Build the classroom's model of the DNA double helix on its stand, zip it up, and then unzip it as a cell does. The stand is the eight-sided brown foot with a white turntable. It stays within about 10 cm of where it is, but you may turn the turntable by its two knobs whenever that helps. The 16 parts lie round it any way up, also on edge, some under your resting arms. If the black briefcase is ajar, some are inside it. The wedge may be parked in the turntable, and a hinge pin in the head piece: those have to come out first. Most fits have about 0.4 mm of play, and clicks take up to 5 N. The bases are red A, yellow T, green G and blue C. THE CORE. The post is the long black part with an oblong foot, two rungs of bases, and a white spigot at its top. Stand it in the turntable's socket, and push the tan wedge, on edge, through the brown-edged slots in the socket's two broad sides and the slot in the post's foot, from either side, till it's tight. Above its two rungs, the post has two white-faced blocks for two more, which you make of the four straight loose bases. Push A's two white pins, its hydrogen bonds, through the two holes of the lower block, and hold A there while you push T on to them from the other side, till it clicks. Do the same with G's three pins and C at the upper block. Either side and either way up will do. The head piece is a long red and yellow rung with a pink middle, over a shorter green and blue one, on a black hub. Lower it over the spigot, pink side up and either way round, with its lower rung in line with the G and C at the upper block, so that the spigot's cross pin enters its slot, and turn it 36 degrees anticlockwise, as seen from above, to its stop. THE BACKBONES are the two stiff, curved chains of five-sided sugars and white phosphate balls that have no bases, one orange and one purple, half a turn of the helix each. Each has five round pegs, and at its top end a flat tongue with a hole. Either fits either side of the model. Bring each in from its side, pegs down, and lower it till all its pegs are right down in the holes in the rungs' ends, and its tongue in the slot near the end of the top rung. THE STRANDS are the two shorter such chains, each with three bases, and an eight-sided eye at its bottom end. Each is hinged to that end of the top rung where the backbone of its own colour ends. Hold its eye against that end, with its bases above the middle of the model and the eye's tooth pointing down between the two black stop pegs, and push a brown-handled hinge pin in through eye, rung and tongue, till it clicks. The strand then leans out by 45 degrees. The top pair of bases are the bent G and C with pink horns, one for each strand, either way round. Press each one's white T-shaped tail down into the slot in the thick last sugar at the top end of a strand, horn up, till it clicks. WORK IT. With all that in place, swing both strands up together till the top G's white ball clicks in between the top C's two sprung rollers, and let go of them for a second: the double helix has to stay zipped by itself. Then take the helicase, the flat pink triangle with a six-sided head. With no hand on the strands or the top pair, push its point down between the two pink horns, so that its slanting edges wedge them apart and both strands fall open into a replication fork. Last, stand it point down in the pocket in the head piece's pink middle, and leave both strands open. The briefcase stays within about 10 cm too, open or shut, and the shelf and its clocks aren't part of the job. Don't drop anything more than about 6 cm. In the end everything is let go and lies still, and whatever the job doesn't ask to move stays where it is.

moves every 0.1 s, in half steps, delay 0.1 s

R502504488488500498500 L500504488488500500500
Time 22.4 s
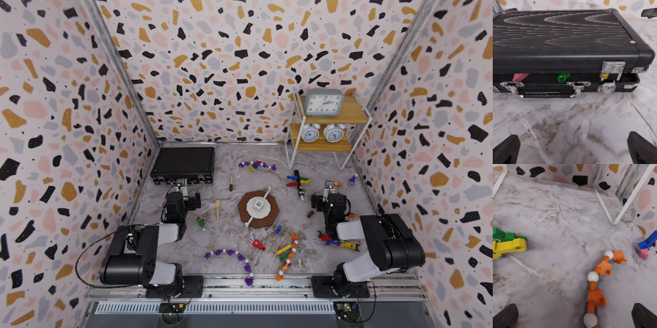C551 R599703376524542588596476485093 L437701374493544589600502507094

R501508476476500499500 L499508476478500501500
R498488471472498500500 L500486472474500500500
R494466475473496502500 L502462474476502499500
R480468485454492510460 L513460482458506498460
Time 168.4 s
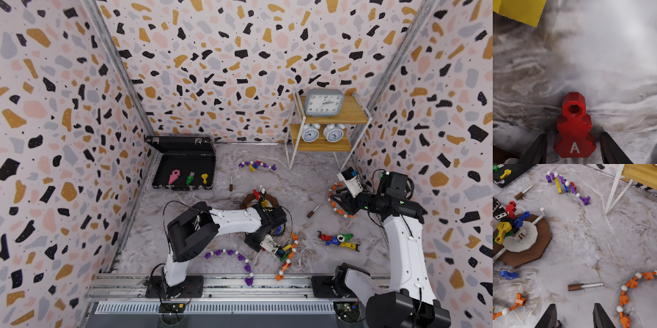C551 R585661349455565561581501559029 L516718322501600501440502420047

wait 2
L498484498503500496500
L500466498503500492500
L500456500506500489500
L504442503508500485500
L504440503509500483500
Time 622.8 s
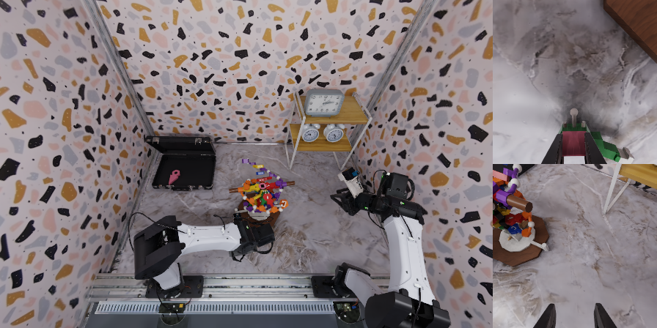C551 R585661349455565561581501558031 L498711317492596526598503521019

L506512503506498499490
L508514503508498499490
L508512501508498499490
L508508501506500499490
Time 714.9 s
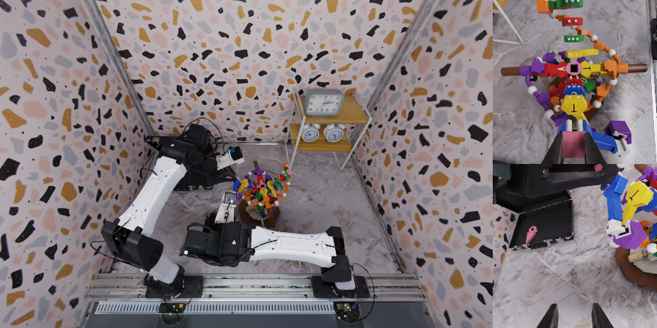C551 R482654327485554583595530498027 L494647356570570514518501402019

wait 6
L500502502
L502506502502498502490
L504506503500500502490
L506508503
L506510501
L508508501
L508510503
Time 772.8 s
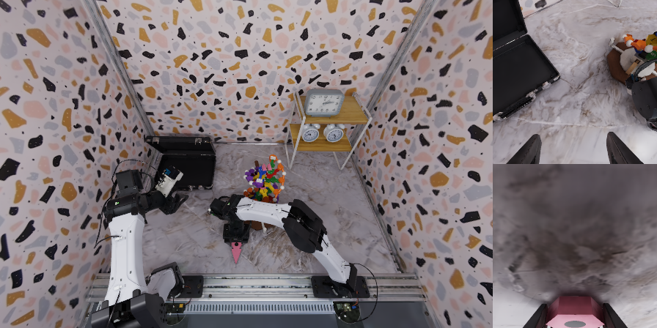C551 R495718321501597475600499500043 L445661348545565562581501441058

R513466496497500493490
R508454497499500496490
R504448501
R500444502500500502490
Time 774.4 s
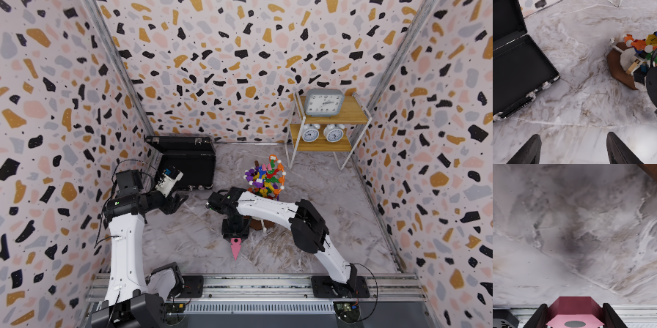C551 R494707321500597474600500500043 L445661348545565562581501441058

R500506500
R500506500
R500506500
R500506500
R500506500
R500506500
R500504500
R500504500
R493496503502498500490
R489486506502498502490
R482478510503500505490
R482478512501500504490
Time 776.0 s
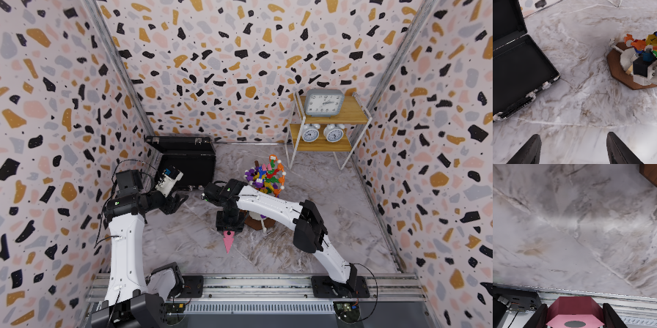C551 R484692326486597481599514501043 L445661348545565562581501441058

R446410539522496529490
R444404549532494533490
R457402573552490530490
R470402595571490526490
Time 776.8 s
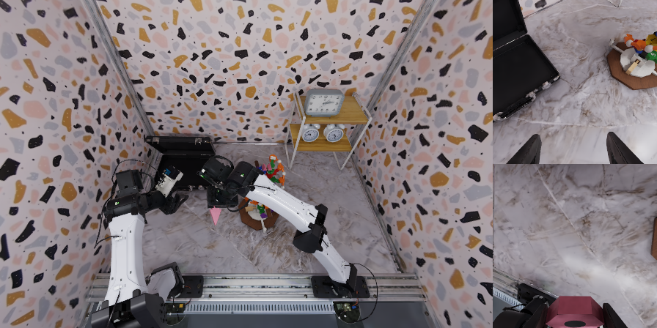C551 R476661343461589524591533525043 L445661348545565562581501441058

R547342596585508510490
R558350591582512506490
R556374577568514504490
R549390564558516504490
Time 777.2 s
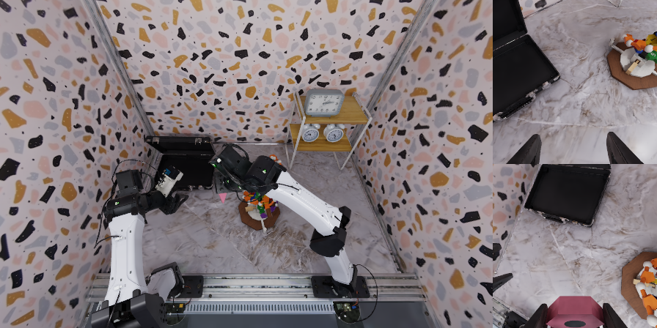C551 R485641353459574553590524536043 L445661348545565562581501441058

R543400555552516505490 L515476510504524499500
R541406550550516505490 L530454518507550495500
R544410547546518507490 L555422554517568492500
R548408543543518508490 L577410582526576488500
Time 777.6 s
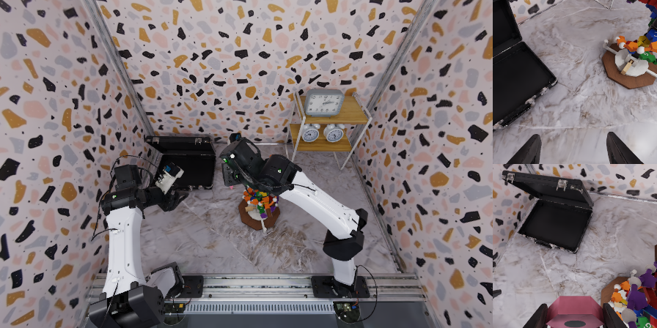C551 R490632356462565566592516537043 L446657351551564557574502432058

R551406540543520508490 L605416586529580482500
R553408538543522508490 L616412581533578481500
R556410532541522508490 L626424577534576477500
R560414529539524508490 L633438572530574474500
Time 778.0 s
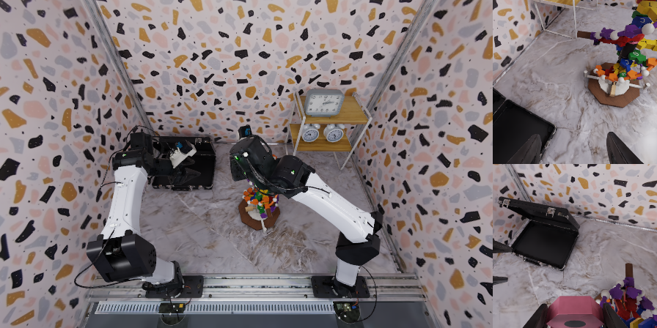C551 R498623360467552579594508533043 L463643369577552537538510408058

R555424524535522507490 L640458563528572472500
R547432523531520509490 L646468555527570469500
R539438522527518510490 L648484536520562471500
R537442522525516510490 L651494520514556474500
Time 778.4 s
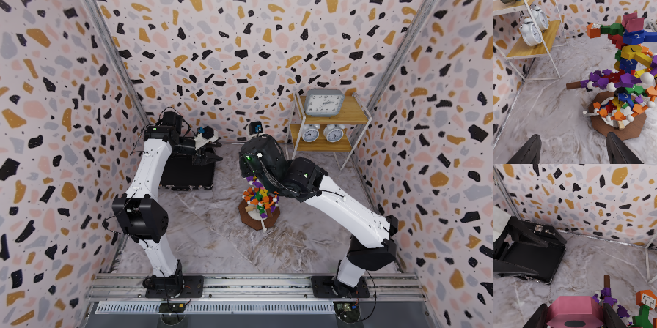C551 R505616361473543586596503529043 L486639382591539513505521402058

R536450519523516509490 L630500493505544480500
R536454515523516509490 L608502477498534486500
R534454513523516511490 L577502471495524489500
R534456513521516511490 L558500476495518489500
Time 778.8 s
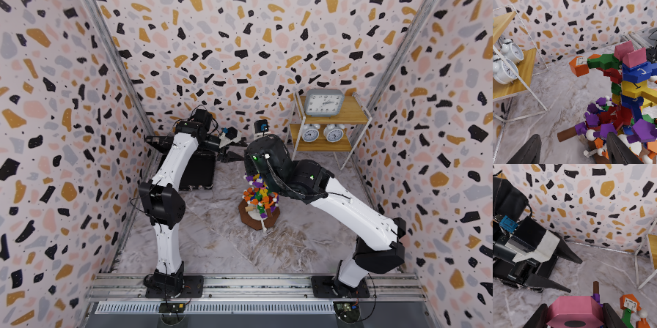C551 R509614361476539589597500526043 L504641380594534495487523404058

R535454511521516511490 L536500489495512491500
R537456511521516511490 L518502499495506493500
R537458511521516511490 L510506503493504495500
R535458511520516513490 L506504503495502495500
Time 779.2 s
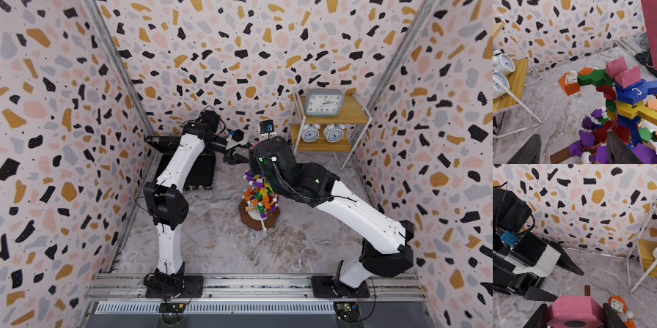C551 R513612361479535591597498523043 L509640377594532491482524405058

R533468511518516513490 L506504503495502495500
R533482509516514512490 L506504503493502495500
R533492507515514510490 L506506503492502497500
R532494505515514510490 L504506503494502499500
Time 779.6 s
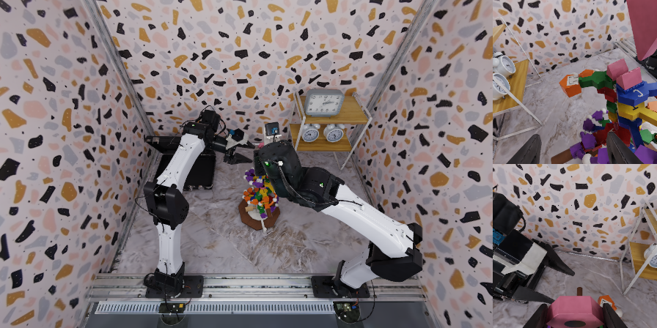C551 R517613361482531593598496520043 L510640377595531490482524404058

R523482507514512512490
R517474509512510514490 L501496496
R511468510512508516490 L501492494
R511470510510508514490 L501494494
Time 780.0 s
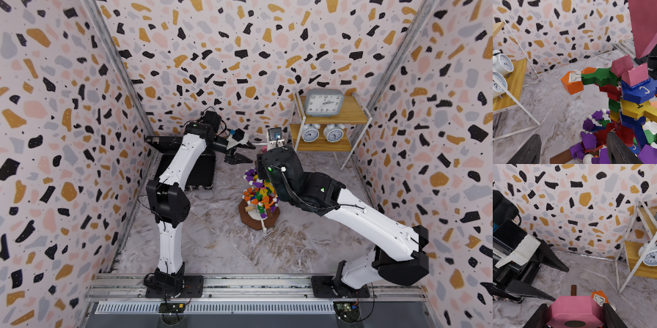C551 R519615361484530594598495518043 L510642378595530489482521404058

R511472510510508514490 L501494496
R511474510510508514490 L499494496
R509476507508508511490 L498494498
R505482505507506509490 L498494498
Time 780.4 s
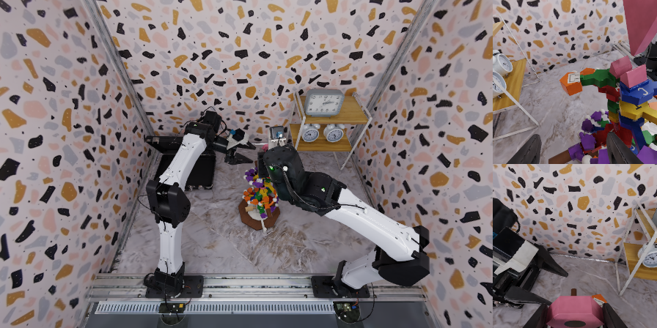C551 R520613361485527595599498516043 L510642378595530489482521404058

R502490502503502505490 L500494498
R500496502
hold
hold
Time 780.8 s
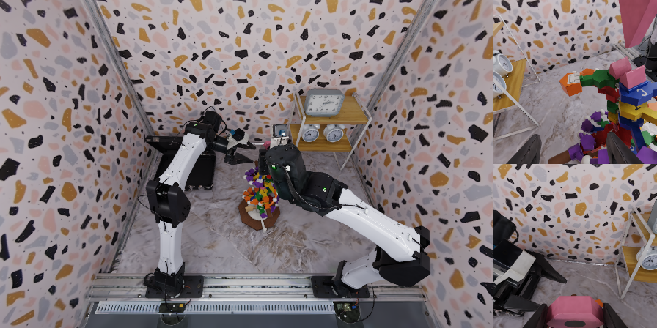C551 R520611362486524596599501514043 L510641378595530489482521404058

hold
hold
hold
hold
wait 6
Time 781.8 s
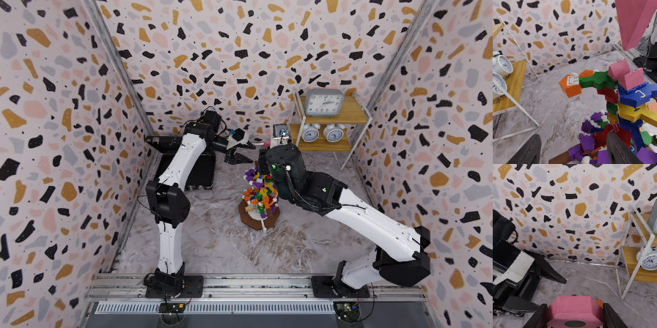C551 R520611362486524596599501514043 L510641378595530489482522404058

hold
hold
hold
hold
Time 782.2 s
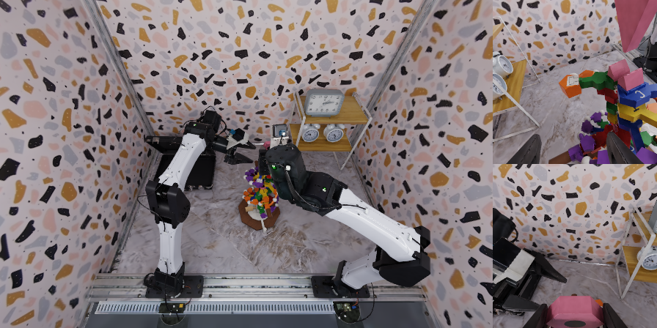C551 R520611362486525596599500515043 L510641378595530489482522404058

hold
R502504500
R506510501500502498490
R506510501
R504508503
R502508502
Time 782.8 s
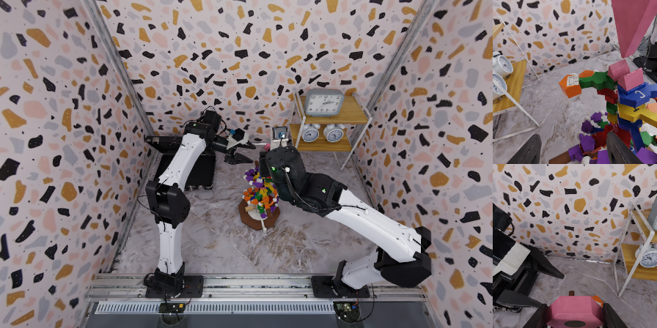C551 R521614362486526595599498515043 L510641378595530489482522404058

R500504502
R498498502503502505490
R498490502505502507490
R498488502505500507490
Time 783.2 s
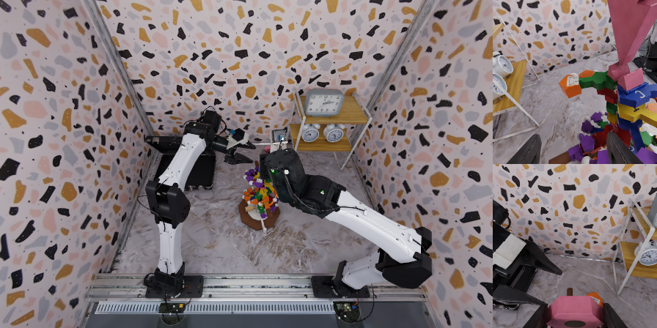C551 R522616362487527595599497514043 L510641378595530489482522404058

R498490502503500505490
R498488502503502505490
R498490502
R498492502
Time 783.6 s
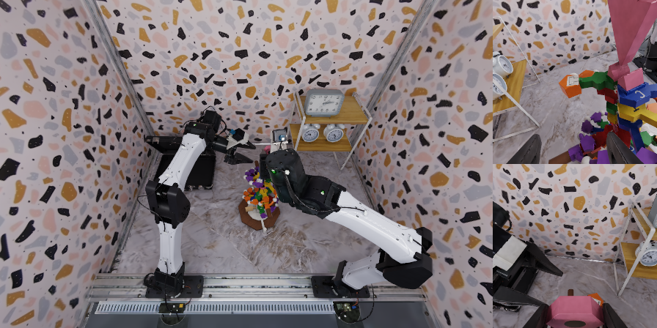C551 R521616362487526596599498514043 L510641378595530489482522404058

R498492502
R500494502
R500496500
hold
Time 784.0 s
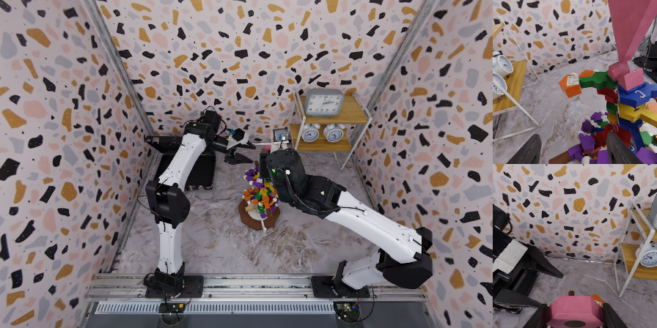C551 R521615362487525596599499514043 L510641378595530489482522404058

hold
hold
hold
R498504502
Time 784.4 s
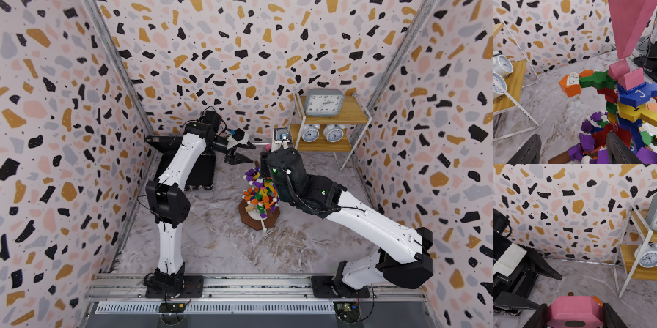C551 R522614362487524596599500513043 L510641378595530489482522404058

R498504502
R498504502
R493508503
R491510505496498499490
R493508503
R494504501
R498504500
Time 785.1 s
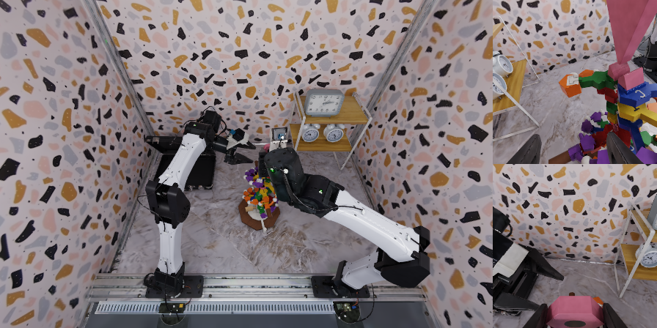C551 R521615363487525596599499513043 L510641378595530489482522404058

R498506500
R498508500
R498510500
R498508500
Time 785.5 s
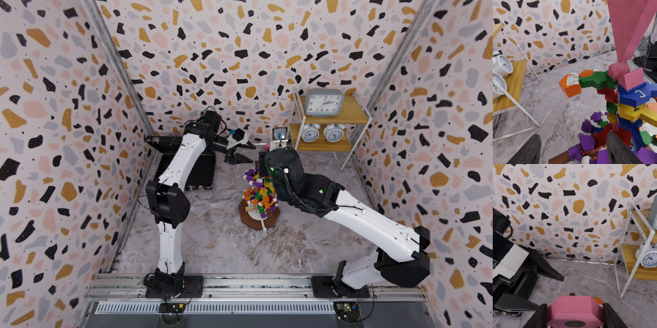C551 R521615363487525596599500513043 L510641378595530489482522404058

R498506500
R500504500
hold
hold
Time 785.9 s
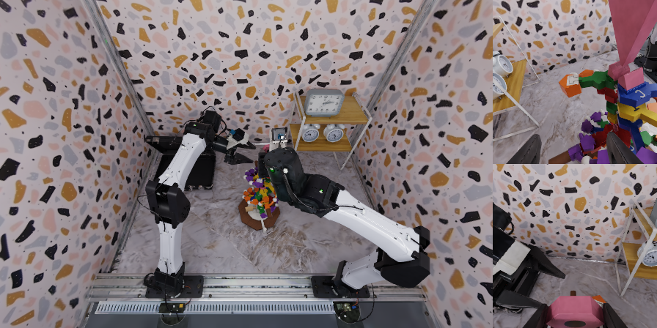C551 R520615362486526596599500514043 L510641378595530489482522404058

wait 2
R502502500
R502506500502500502490
R502510500
R502514500
R502510498
R505502497
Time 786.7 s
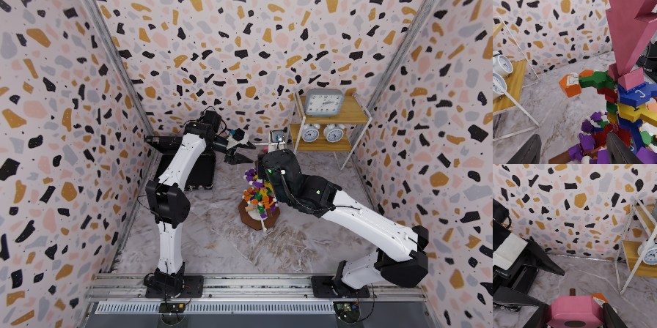C551 R520618363487527595599498514043 L510641378595530489482522404058

R507500495
R507500495503500505490
R507506493502500500490
R505512493500498498490
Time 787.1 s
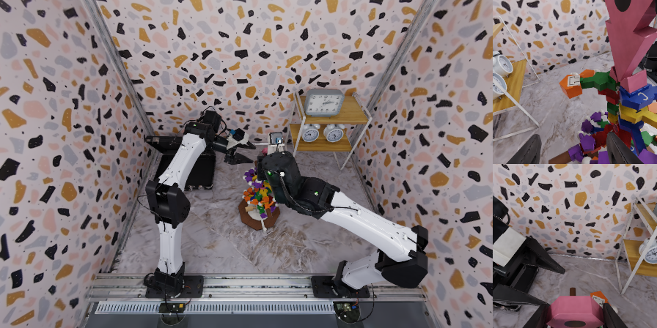C551 R520620363487527595599499514043 L510641378595530489482522404058

R505518493499498496490
R505522493497498493490
R503528494495498489490
R503526494495498489490
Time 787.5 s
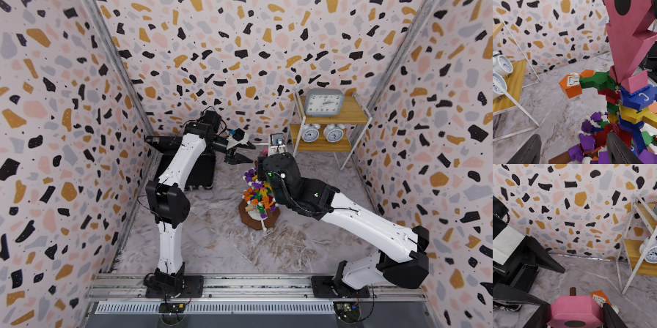C551 R520621363487527595599499514043 L510641378595530489482522404058

R503526494495498489490
R503522494495498491490
R501520496495498491490
R501516496497498493490
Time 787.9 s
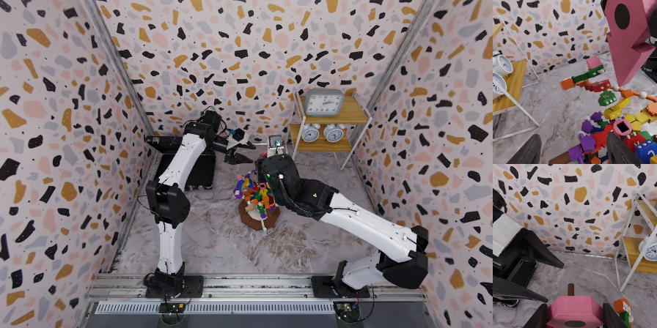C551 R520623363487529595599497515043 L510641378595530489482522404058

R501512496
R501510496
R501510496
R501510496
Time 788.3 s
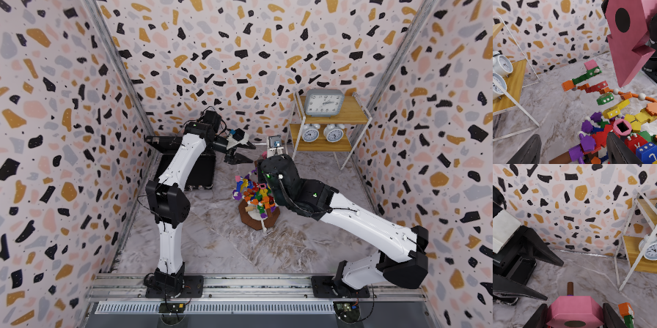C551 R520623363487529595599496515043 L510641378595530489482522404058

R500510498
R501506496
hold
hold
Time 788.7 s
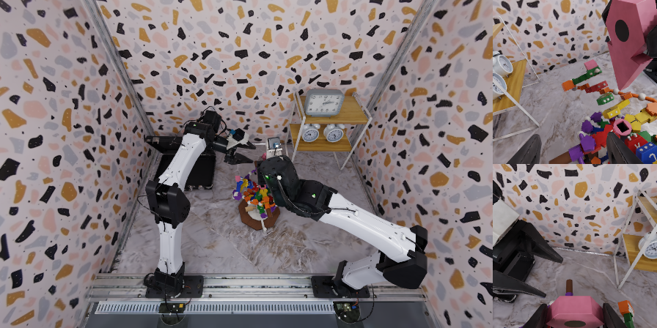C551 R520625363487530594599495515043 L510641378595530489482522404058

R502496498
R502496498
R502496498
R502494498
R502496500
R502496500
R502496500
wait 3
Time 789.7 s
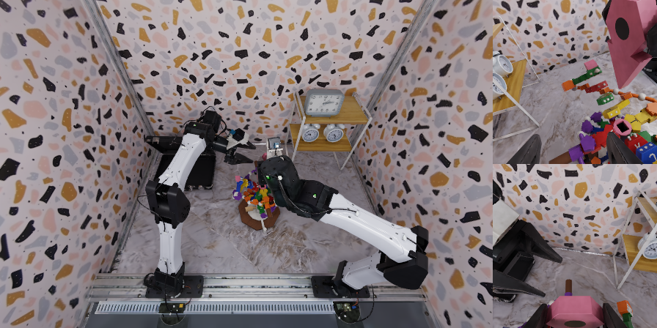C551 R521625363487530594599494515043 L510641378595530489482522404058

hold
R493504503505500507490 L456506508495484509500
R487506504508500513490 L413510516489468521500
R485518504510500514490 L361504510486446526500
R487522504510500514490 L323486505488430529500
R492524503508500511490 L316488475486422528500
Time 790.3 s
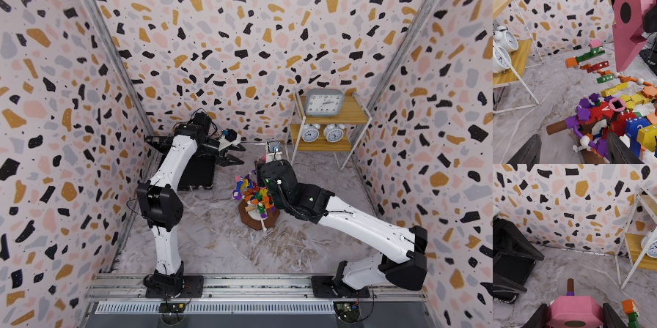C551 R520629363487529595599496515043 L497644378592539501495513401058

R494522499506500511490 L324494462488422527500
R494522497507500509490 L336522446482420524500
R497526495505500509490 L341540441478418523500
R497532493505500507490 L355558428477418519500
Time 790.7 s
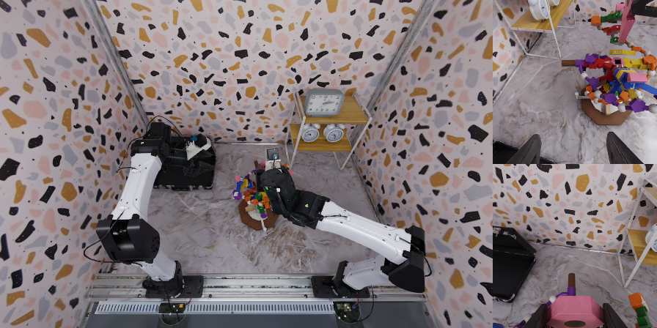C551 R520636363486527595599497515043 L469644369579551533534508406058

R499536494505500507490 L366562422480418515500
R499518496505500507490 L396564424484428512500
R496500497505500507490 L420558436489438508500
R494482499507500509490 L450548456491452505500
